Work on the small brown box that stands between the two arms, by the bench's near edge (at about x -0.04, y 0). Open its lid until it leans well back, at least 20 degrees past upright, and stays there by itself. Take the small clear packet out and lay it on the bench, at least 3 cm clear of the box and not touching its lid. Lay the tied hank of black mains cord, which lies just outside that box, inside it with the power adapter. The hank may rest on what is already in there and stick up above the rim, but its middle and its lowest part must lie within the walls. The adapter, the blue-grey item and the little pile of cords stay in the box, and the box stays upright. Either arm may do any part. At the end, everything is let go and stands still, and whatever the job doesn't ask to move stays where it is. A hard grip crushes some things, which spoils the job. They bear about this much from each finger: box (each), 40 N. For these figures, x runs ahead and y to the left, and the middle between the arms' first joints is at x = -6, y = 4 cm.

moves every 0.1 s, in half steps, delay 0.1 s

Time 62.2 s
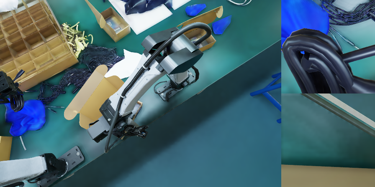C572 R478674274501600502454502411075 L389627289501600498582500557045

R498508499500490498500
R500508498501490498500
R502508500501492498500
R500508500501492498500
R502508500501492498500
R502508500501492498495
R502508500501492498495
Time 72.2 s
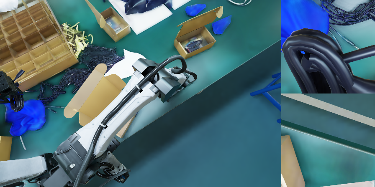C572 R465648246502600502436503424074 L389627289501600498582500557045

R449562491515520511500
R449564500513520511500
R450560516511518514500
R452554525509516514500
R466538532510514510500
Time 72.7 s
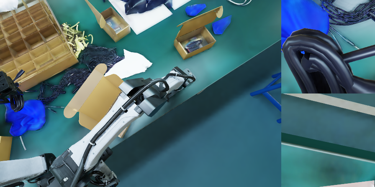C572 R455660241496600507428502431074 L389627289501600498582500557045

R477546544513512503500
R480550539513510503500
R484552539513508501500
R488544536511506502500
R493542532510506500500
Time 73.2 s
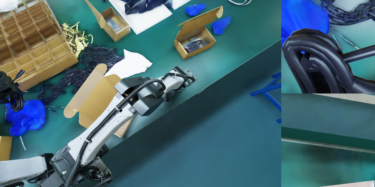C572 R451665246494599510424502435074 L389627289501600498582500557045

R497540530510504500500
R496538526508504500500
R498540525508504500500
R498536525510504500500
R500536525510504500500
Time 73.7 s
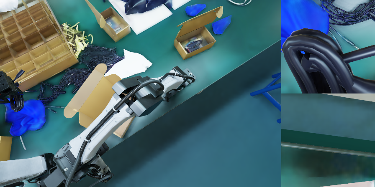C572 R451669247494599510424502435074 L389627289501600498582500557045

R499536523508502500500
R501532522508502500500
R502526524508502498500
R501522522508502498500
R499520521508502498500
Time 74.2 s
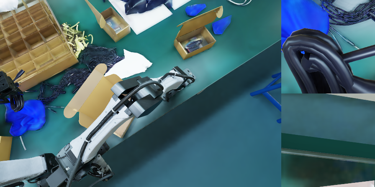C572 R450671247493599511423502436074 L389627289501600498582500557045

R501520520508502498500
R499520521508502500500
R500516518506502501500
R499510513
R499504506
hold
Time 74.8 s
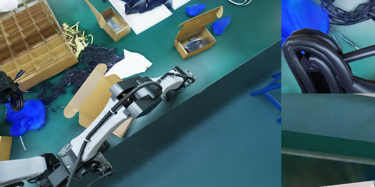C572 R451673250494599514423504436074 L389627289501600498582500557045

hold
hold
hold
hold
R500498498500500500514
R500498498500500500510
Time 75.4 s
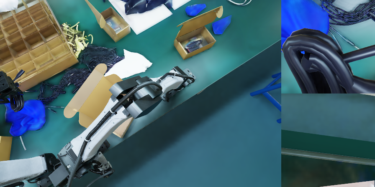C572 R451673250494599514423504436079 L389627289501600498582500557045

hold
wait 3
R499498496
R497494495 L512496497502502501500
R494490493 L522490497504506501500
R493478487 L547478491510510498500
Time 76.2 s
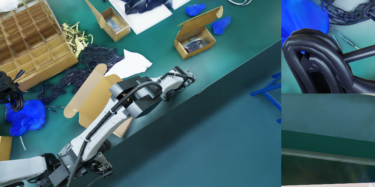C572 R450673250494599514423504437084 L389627288501600498582500557045

R494466483 L572468490516516496500
R494466481 L568470491516514496500
R501462479 L573470489515514494500
R510458479 L577474488513514495500
R515452476498496500500 L588472488513516493500
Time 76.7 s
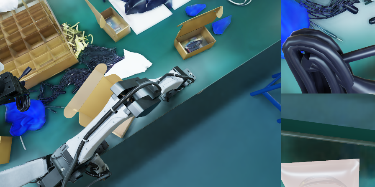C572 R450667249494599515422505437084 L401621287500600509588496547045

R513460475 L565478489511510493500
R525462474496492501500 L563478490511508493500
R540460476496490499500 L569476488513510493500
R551450474496488499500 L581470487515514494500
R545448479494490499500 L561476488511508495500
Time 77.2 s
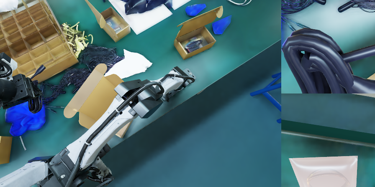C572 R453662246495599516424506435084 L415615285504598517593490536045

R556442483492486500500 L561482490509508496500
R570442484491482498500 L570484492509510496500
R586442480489478496500 L582478491514514497500
R592442473487474495500 L582488489512512497500
R593444475487472495500 L578498492508510500500
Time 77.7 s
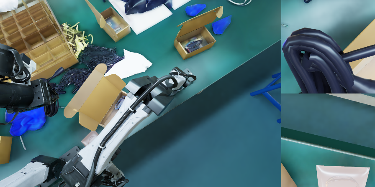C572 R466656243495599515431508428084 L433611282510597523597485521045

R591446475486472493500 L574510493505510503500
R589450477488472493500 L572524492501508506500
R589452477488472493500 L570536492497508507500
R590452479488472493500 L570544494494508510500
R571460486490478494500 L549536499496504509500
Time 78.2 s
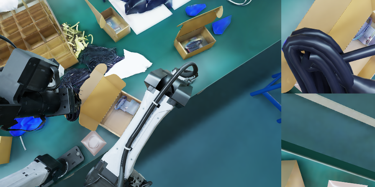C572 R481649238496599510443506418084 L450614278513597522599485508045

R572460490490478492500 L551536497496504509500
R578460492492476492500 L556536495498508509500
R590456491491472490500 L572544494496512509500
R576458491490478492500 L551538497496508509500
R570460494492480492500 L550540495496506509500
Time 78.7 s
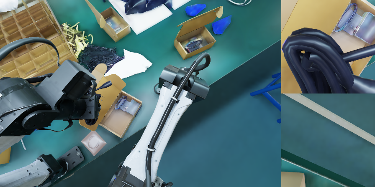C572 R493644234497600507455505411084 L463621276511598517599489500045

R571464496492480492500 L558540495498508509500
R577464495492478492500 L572546492496512509500
R570464494492478492500 L562560494496512509500
R557466499494482491500 L549560499499510506500
R542472503494486493500 L531556499501506504500
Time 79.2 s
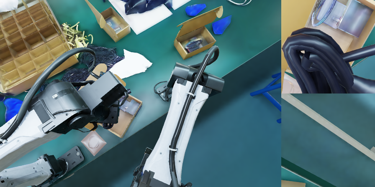C572 R503641233499600506463505407084 L475629274510598514599491491045

R529474501493490496500 L512556499499504506500
R523474501493492496500 L502552501499502506500
R521474501493492496500 L496548501499502506500
R521474501491494496500 L496542501499502506500
R519474502491494496500 L495536503
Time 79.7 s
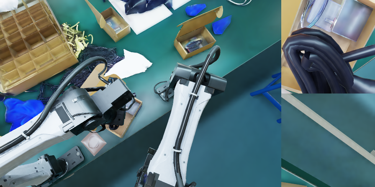C572 R505641233500600506464506407084 L476637274509599513599492490045

R519474502491494496500 L497530505
R517480502493494497500 L495530505
R511492504 L495530503
R507502504 L493530504
R503506503 L495526503
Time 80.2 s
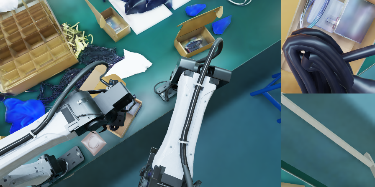C572 R507638232501600501467502406084 L476641274509599513599492490045

L497518503
L497514505
L497512505
L497512505
L497512505
L497512505
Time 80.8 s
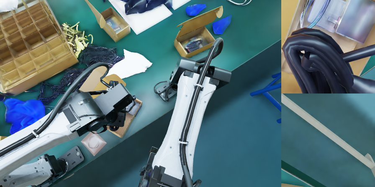C572 R507638233501600502467502406084 L476642274509599513599493490045

L497510503
L497506503
L497504505
L499502502
hold
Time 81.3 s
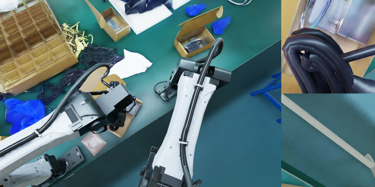C572 R507638233501600502467502406084 L476644274508599513599494488045

hold
hold
hold
L500510502
L500522502
L499546502498496500500
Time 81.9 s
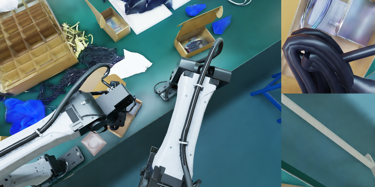C572 R507638233501600502467502406084 L476645274508599514599493489045

L496562501
L494572499
L491568496
L493544496
L495536495
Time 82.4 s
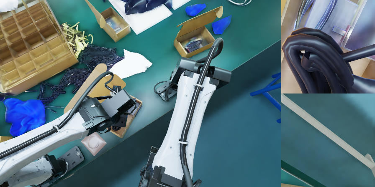C572 R507638233501600502467502406084 L475659274507599513599494489045

L500530500
L498534499
L497526497
L498522499
L500518500
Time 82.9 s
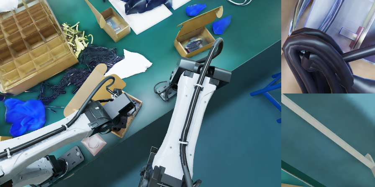C572 R507638233501600502467502406084 L475665275507599514599494489045

L500518500
L500518498
L500512500
L500510500
L502510500
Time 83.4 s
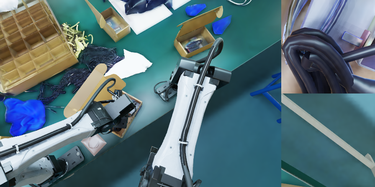C572 R507638233501600502467502406084 L475668275507599513599494489045

L502508500
L500506498
hold
hold
L500502498500498500514
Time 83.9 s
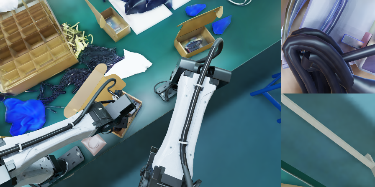C572 R507638233501600502467502406084 L476669275507599513599494489045

L500502498500498500512
L500500498500498500507
hold
hold
hold
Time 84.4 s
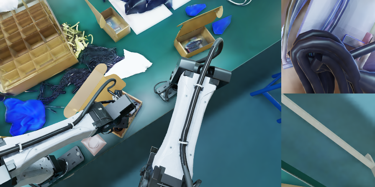C572 R507638233501600502467502406084 L475669275507599514599494490056

L502494500
L502490501
L507468504
L510448508
L522416515
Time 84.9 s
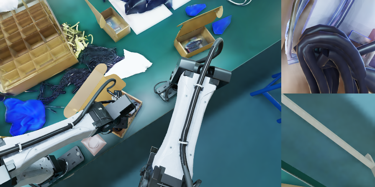C572 R507638233501600502467502406084 L474668274505599512599496491056

L528396516506500492500
L532380513508500490500
L533372509509500488500
L532390505509500488500
L529412501509502488500
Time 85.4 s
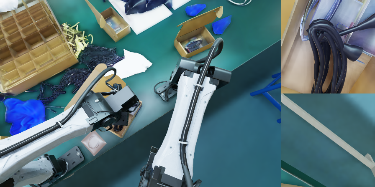C572 R507638233501600502467502406084 L477650275503599511600498492056

L520442499506502490500
L516458500506502492500
L513464501506502492500
L513466501504502493500
L513468501504502493500
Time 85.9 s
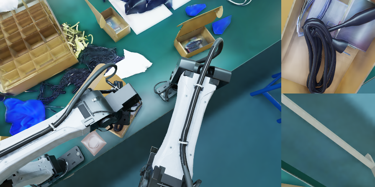C572 R507638233501600502467502406084 L478647275504599512600497492056

L513468501506502490500
L510474500504502493500
L506482499
L504492499
hold
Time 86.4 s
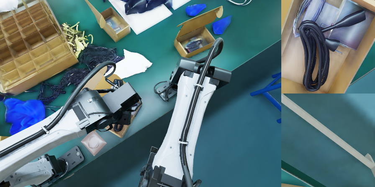C572 R507638233501600502467502406084 L480643275507599514599494491056

hold
hold
hold
hold
hold
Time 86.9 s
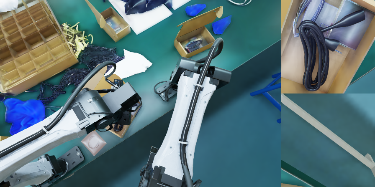C572 R507638233501600502467502406084 L480643275507599514599494491056

hold
hold
hold
hold
hold
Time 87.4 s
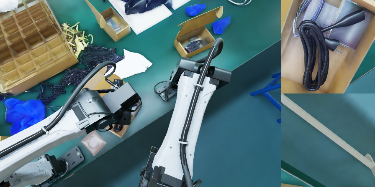C572 R507638233501600502467502406084 L480642275507599514599494491056

hold
hold
hold
hold
hold
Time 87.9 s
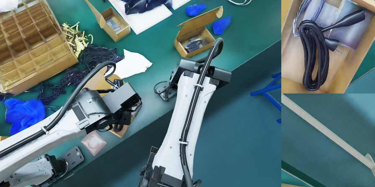C572 R507638233501600502467502406084 L480642275507599514599494491056

done
